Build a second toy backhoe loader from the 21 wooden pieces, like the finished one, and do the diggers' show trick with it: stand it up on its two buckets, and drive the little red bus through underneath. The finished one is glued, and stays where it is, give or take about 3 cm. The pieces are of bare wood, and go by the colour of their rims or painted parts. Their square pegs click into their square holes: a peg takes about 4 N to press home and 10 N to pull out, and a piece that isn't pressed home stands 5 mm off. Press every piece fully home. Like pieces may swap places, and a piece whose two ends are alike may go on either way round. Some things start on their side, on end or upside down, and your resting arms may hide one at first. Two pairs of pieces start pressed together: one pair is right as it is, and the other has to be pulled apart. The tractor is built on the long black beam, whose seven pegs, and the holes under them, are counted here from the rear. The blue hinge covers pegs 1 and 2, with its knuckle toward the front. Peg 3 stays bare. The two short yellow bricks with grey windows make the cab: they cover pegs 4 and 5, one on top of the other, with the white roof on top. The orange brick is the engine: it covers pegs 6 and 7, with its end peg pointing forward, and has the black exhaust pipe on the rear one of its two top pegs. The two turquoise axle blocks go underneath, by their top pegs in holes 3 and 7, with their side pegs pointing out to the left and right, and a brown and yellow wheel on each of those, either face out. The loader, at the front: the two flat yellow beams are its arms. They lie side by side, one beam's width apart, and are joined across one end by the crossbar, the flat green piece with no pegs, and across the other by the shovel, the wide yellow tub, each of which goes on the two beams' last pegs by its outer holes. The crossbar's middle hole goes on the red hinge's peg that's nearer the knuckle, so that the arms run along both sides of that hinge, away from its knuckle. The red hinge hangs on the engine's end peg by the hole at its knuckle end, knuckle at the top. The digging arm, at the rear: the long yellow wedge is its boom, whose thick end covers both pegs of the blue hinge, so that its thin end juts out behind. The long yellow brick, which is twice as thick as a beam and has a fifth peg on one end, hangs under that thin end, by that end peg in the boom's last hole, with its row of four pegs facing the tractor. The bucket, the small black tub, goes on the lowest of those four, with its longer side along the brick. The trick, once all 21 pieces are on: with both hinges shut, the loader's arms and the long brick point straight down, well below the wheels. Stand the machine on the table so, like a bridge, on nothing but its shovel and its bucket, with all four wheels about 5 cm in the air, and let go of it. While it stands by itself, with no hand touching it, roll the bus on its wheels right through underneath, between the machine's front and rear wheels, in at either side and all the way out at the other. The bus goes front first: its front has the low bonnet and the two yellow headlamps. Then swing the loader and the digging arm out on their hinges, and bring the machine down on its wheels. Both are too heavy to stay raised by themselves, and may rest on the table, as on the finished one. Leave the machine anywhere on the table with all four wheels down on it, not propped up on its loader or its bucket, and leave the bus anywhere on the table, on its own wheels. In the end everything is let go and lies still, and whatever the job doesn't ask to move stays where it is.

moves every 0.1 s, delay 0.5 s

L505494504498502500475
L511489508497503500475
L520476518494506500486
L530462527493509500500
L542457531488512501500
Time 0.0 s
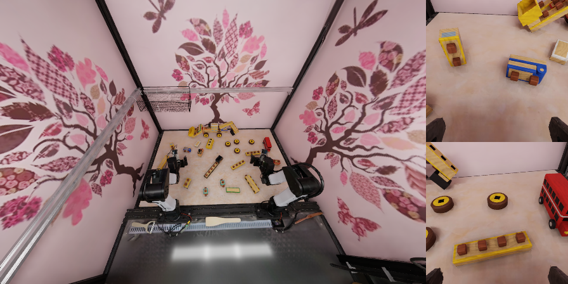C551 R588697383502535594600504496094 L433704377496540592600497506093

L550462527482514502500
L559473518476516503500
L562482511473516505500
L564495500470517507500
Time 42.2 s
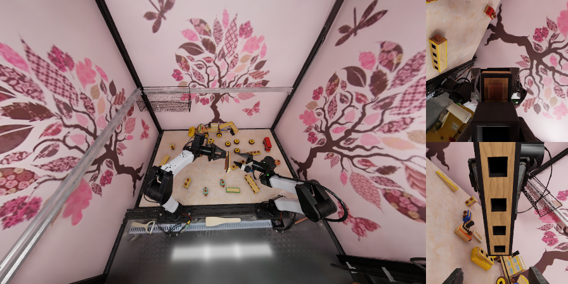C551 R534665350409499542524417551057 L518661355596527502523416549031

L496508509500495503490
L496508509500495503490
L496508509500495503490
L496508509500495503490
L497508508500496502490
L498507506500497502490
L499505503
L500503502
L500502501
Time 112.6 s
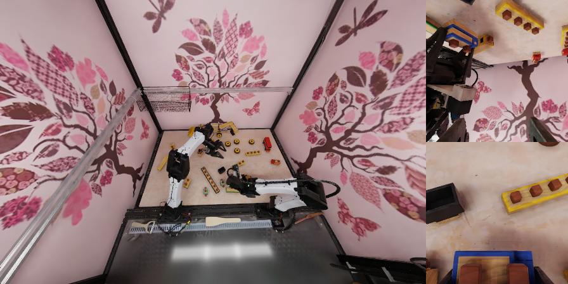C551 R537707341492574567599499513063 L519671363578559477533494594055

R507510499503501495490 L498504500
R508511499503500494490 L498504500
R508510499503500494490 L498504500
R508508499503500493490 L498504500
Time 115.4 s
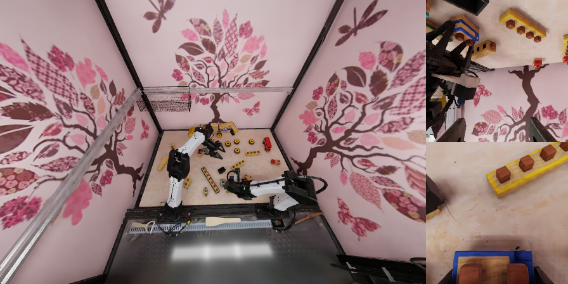C551 R538713340496573568600503503063 L518673363575561476533497594055

R505503498499500497490
R505503498
R505503499
R505503498
R505503499
R505503499
R505503498
R505503498
R505503498
R505503499
R505493499499500497490 L499492498503501499500
R505483498 L498485496505502498500
R504468499 L494471493511505495500
R499454500 L491456489516507493500
R493449500497494498490 L488437485526509489500
R494453498493489494490 L486423482534511485500
R489464493485477486490 L484421478540514482500
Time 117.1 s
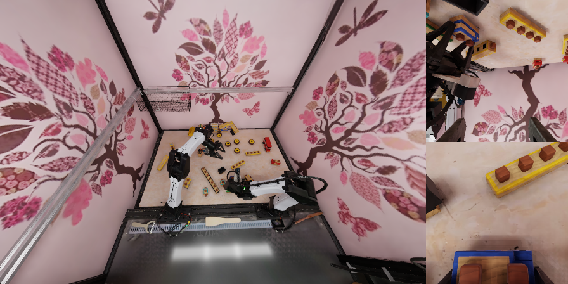C551 R540713339499574567600499503063 L518673363575561476533496594055

R484474488478466482490 L483427475542516482500
R479481483475457481490 L481440471542518484500
R475486478474450482490 L480448467542520486500
R473493475474445486490 L478458463545522488500
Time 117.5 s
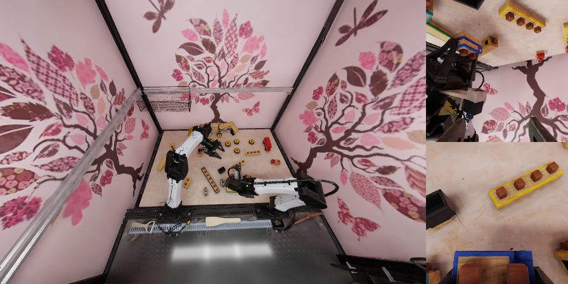C551 R537699340496574567600500507063 L515663360577560480539480590055

R470495473475442490490 L476463460547524489500
R469496473478440496490 L475478456548526492500
R465495472480438502490 L474490456548527494500
R464495474483437509490 L475509456546527496500
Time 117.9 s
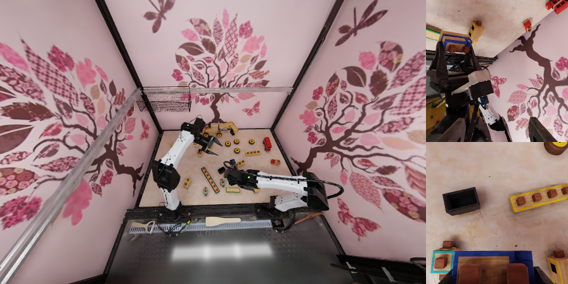C551 R531692338491584553594489533063 L509647353582556490545447572055

R462493475485437515490 L476521460545526497500
R461493477489437522490 L477534464541526500500
R459492479492438528490 L479541470539526502500
R460493482495441534490 L482549475530526509500
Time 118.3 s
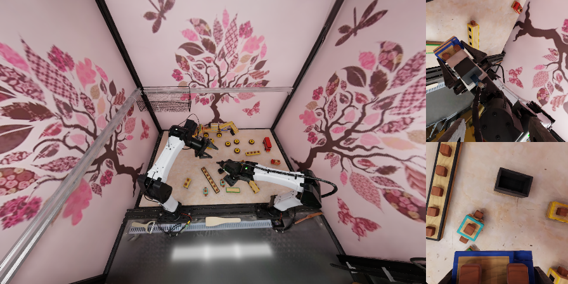C551 R522692331481596522558493581063 L499640339584554495553420530055

R460492486498445538490 L483554477522526515500
R465494489499454537490 L484560480518524516500
R471497490500463533490 L484566480516523515500
R480501490499474526490 L485566484517519509500
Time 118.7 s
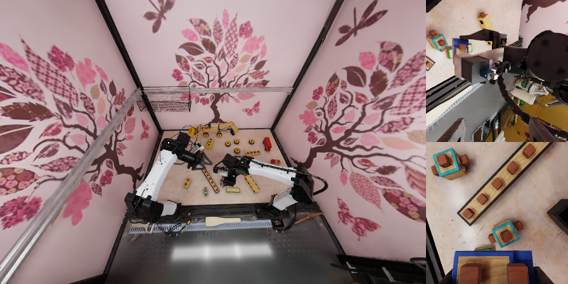C551 R514695325468594494507509599063 L491652324582556491556417492055

R486503491498482520490 L488561492520517503500
R490501493497488515490 L493547502520513499500
R492499495496492512490 L497536510518510497500
R494497496495495510490 L501523516516507496500
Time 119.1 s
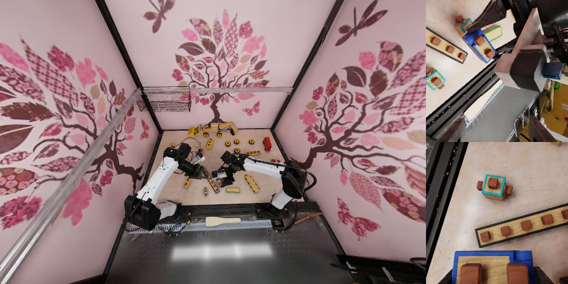C551 R507697322451584474462506592063 L485673315569569480563428472055

R495497496495496508490 L502517515513505497500
R496498495494497507490 L502509513511503497500
R496499494494497506490 L502503511509502498500
R497499494494497506490 L502499509507502498500
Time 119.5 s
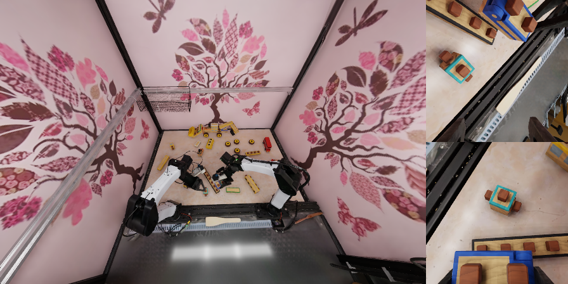C551 R505700321447579469450500587063 L481692310563574476562434458055

R497499494494497506490 L502498508506502499500
R498497494494498506490 L502498507506502499500
R498496494494498506490 L502498507506501499500
R497494494494498506490 L502497507506501499500
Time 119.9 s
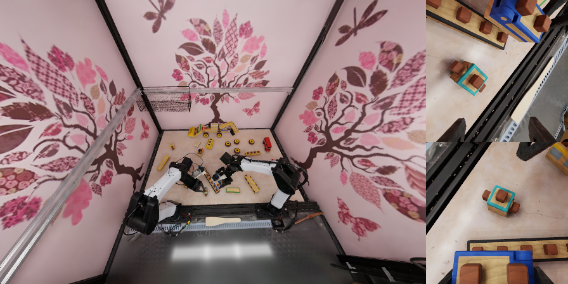C551 R504702321446578469449498586063 L481696311564574479560435453055

R497493495494498506490 L502497506505501499500
R497492494493498506490 L501497505505501499500
R497493494493498506490 L501497505505501499500
R497492494493498506490 L501497505505501499500
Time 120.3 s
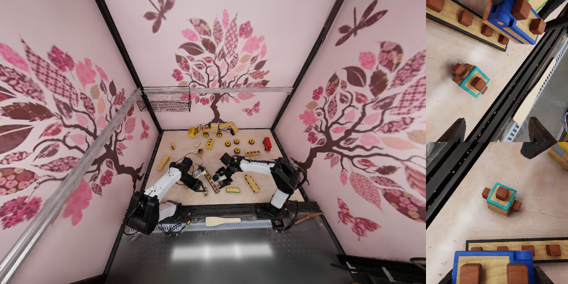C551 R505704321446578469448498586063 L481697312564574479559436452055

R497493494493498505490 L501497505505501499500
R498493494493498505490 L501497505505501499500
R497493494494498505490 L501497505505501499500
R497492494494498506490 L501497504504501499500
R497492494494498506490 L501498503
R497492494494498506490 L501499502
R498492493494498505490 L501499502
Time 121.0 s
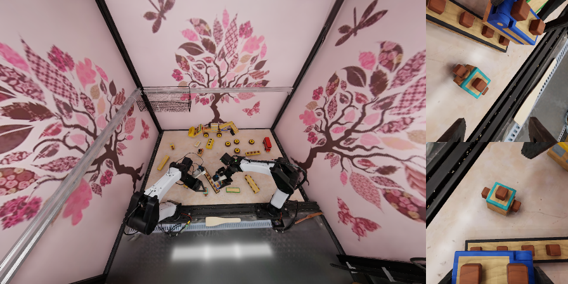C551 R505704321445578469449498586063 L481696312564575480559436451055

R498492493493498505490 L501499502
R498493493494498505490
R498493494494498505490
R498494494494498504490
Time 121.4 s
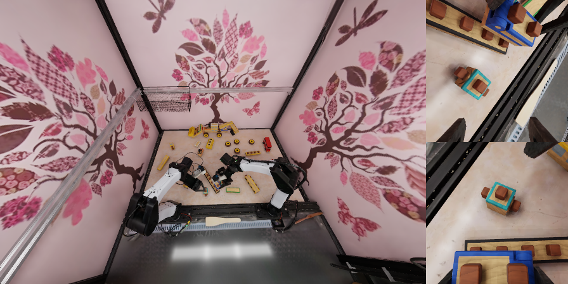C551 R504704321445578469449498586063 L481696313564575482559437449055

R498494494495498504490
R498494494495498504490
R498494494495498504490
R498494494495498504490
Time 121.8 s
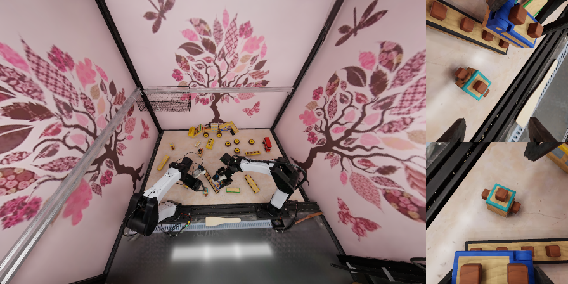C551 R504703321445577468448498586063 L481696313564575482559437449055

R498494494495498504490
R498494494495498504490
R499495494495498503490
R499496496496499502490
R500498497497499501490
R500498498
R500498498
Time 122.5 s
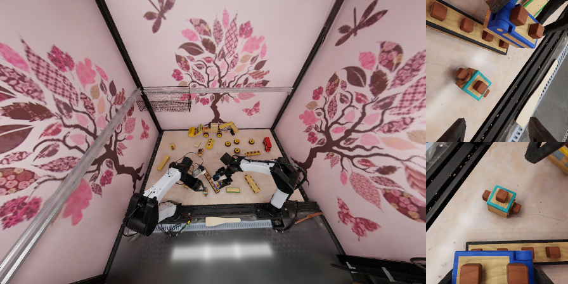C551 R504703321444576467448498585063 L481696313564575482559437449055

hold
hold
R498501496
R496503493499499500490
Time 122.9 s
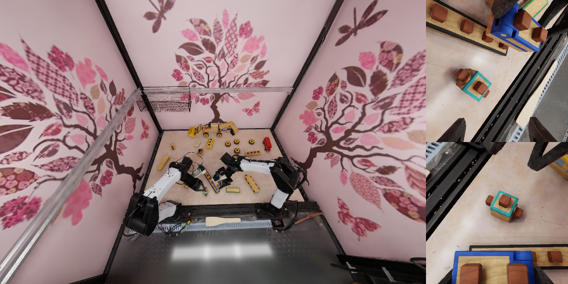C551 R504702320443574465447499585063 L481696313564575482559437448055

R495506492
R496509493500499499490
R496509493
R497508495
R497507497
R498508497
R498507497
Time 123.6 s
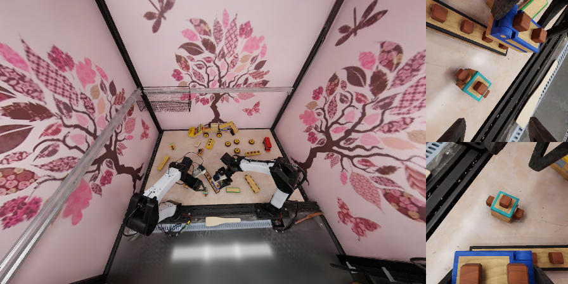C551 R504703319443574464447500584063 L481696313564575482559437448055

R498505497
R498503498
R498502497
R498502497
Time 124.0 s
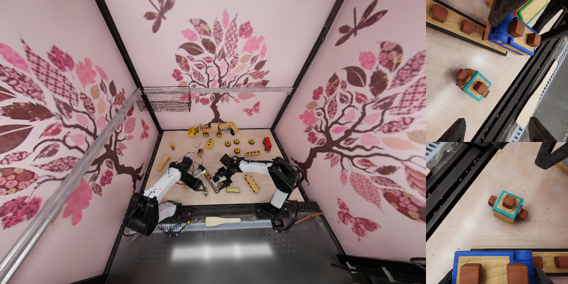C551 R503704319443574464446500584063 L481696313564575482559437448055

R498503497
R498503497
R498502497
R498503497
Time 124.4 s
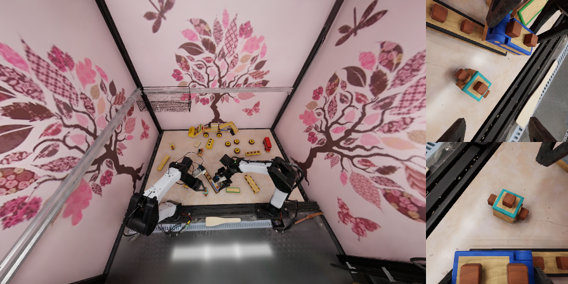C551 R503705319443573464446500584063 L481696313564575482559437448055

R499503497
R499503497
R499503497
R498503497
R498503497
R499502497
R499502498
R499502498
R499502499
R500502498
R500503498
R500505498
R499506498
R499506499
R499507499
R499507499
R499507499
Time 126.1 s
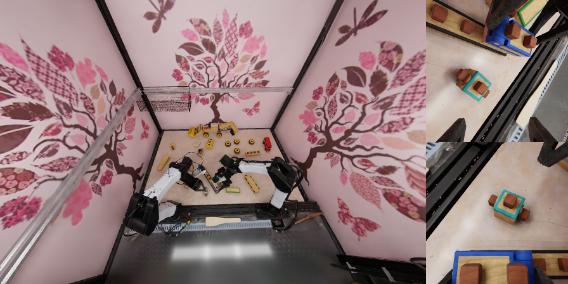C551 R503705318443573463446500584063 L481696313564575482559437448055

R499507499
R500508499
R499506499
R500504499
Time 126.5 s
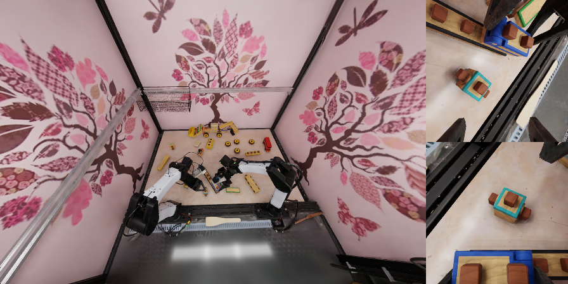C551 R503707318443573463446500584063 L481696313564575482559437448055

R500504499
R500504499
R500504499
R500504499
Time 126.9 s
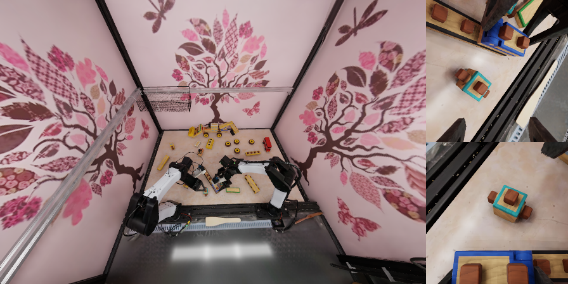C551 R503708318443573463446500584063 L481696313564575482559437448055

R500504499
R500503499
R500503499
R500503499
R501503499
R501503499
R501504499
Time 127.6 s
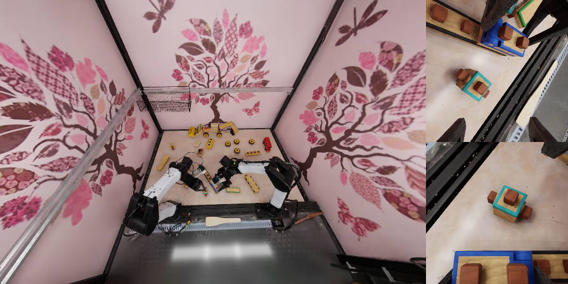C551 R503708318442573463446500584063 L481696313564575482559437448055

R501503499
R507516500501501493490
R513529500502502488490
R521540501503503483490
R530551501504504477490
R535554500505504475490
R540559501506504472490
R540558501505504472490
R540558501505504472490
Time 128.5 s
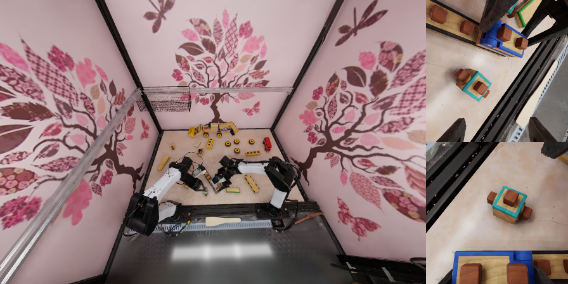C551 R503709318442573463446500584063 L481696313564575482559437448055

R518528500503502486490
R498498499501499500490
R498499499
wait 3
R500491499 L496496506501498502500
R500481499 L493492512503496504500
R500466500 L485484525506491509500
R500453500 L478479533508486513500
R498441504501505497490 L467474540510480518500
R496435507501509495490 L459471543510476521500
R494440513500521486490 L451469542510473522500
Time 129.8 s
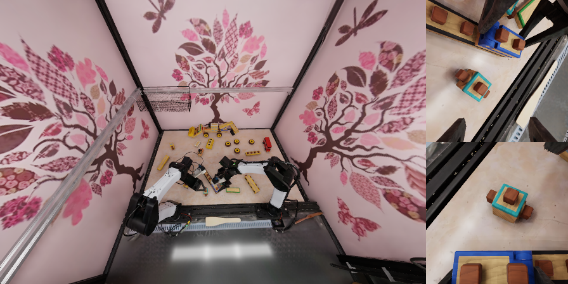C551 R503709318443573464446500584063 L481695314564575483559438448055

R496448516498530477490 L446469541511471523500
R498459520499541472490 L441470535510469523500
R499467523500547470490 L439470532510468523500
R502482526501554471490 L438470527510467521500
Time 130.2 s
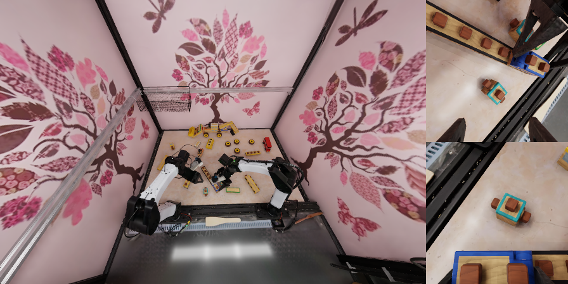C551 R502698318446576464448503585063 L474686327555583503574453452055

R502491530503558472490 L438470523511468520500
R503496532508561478490 L447485516509473516500
R500494535513562483490 L456496511508478513500
R499496535517563491490 L470507506506486509500
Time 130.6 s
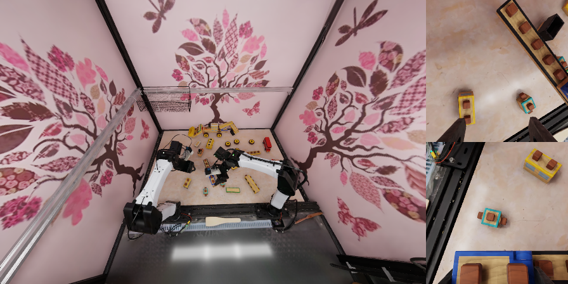C551 R496684324455587480476510597063 L459674340534590527592475470055

R496497537521563496490 L479512505505491506500
R494501536525562504490 L487509505504494504500
R489502537529561509490 L491504507504495503500
R486505535532559516490 L493499507505496503500
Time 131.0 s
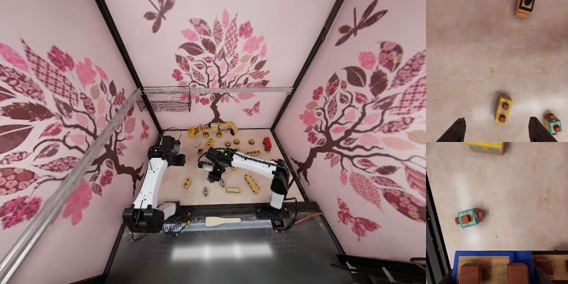C551 R493686330473596499523508597063 L446668345512591540599490491055

R485510534534556521490 L494499505504496502500
R486516530532549523490 L494500504503497502500
R488521527531542523490 L495500504503497502500
R491518523525530519490 L495500504503497502500
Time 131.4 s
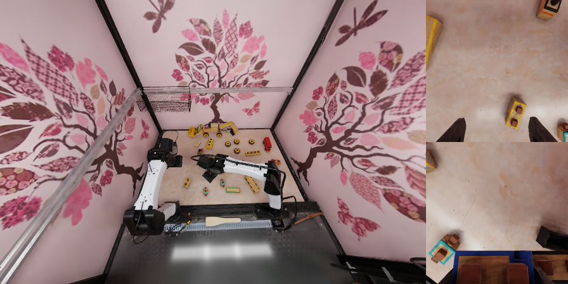C551 R492691338491595529574488566063 L441671345505591541600495498055

R493514520520521515490 L495500504503497502500
R496509517514514511490 L495500503503497502500
R497502516512509508490 L495500504503497502500
R497495513510506506490 L495500503503497501500
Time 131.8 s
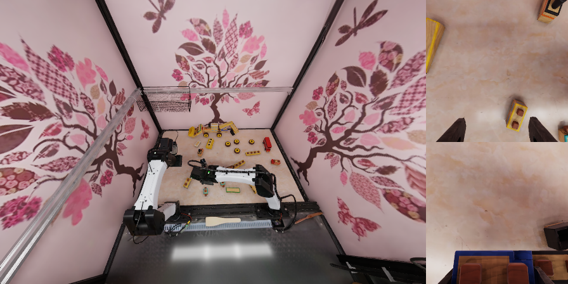C551 R489702342498584554596488523063 L441671345505591542600495499055

R499495512509504503490 L496500502503497501500
R501497511508503501490 L496500502502497501500
R502498510507503500490 L497500502502498501500
R503500509507503499490 L497499502502498501500
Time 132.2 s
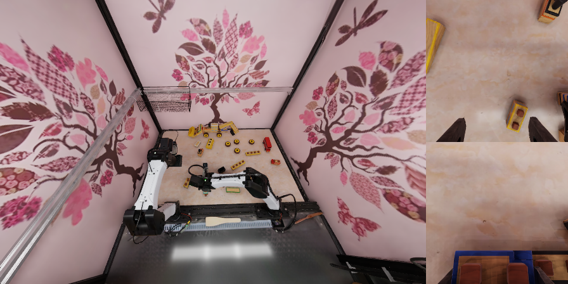C551 R488709344498578562600496508063 L441671346504590543600496499055

R503501509506503499490 L497499502502498501500
R503501509506503499490 L497499502502498501500
R504501509505502499490 L497499502502498501500
R504501509505502499490 L497500502502498501500
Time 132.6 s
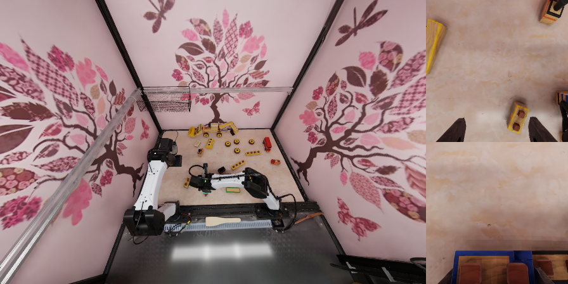C551 R487709344497577564600499507063 L440671346504590543600496500055

R504501509504502499490 L497500502
R504501509504502499490 L498500501
R504501508504502499490 L498500501
R503501508504502499490
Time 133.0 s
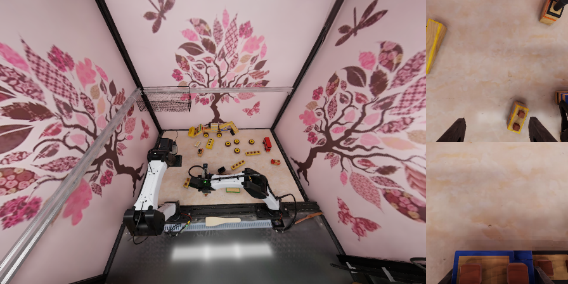C551 R486710344497576565600499506063 L440671346504590543600496500055

R504501508504502499490
R504501509503502499490
R504501509503502499490
R504501508503502499490
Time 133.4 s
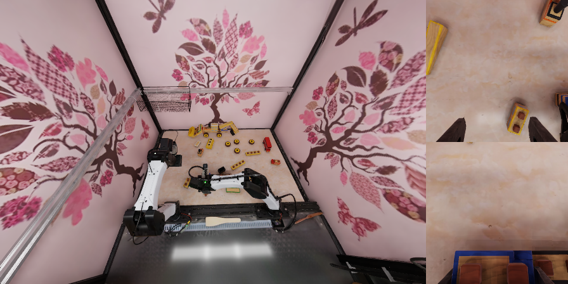C551 R486710344497575566600499506063 L440671346503590544600496500055

R503501508503502499490
R503501508503502499490
R503501508503502499490
R503501507503502499490
R503501507503502499490
R503501507503502499490
R503501507503502499490
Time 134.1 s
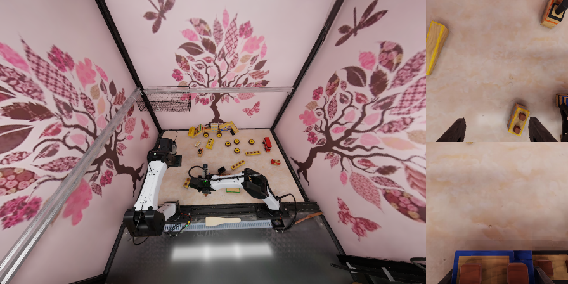C551 R486710344497575566600499506063 L440671346503589545600497501055

R503501507503502499490
R503501506503502499490
R503501505
R503500504
R503500504
R503501504
R503500504
R503501504
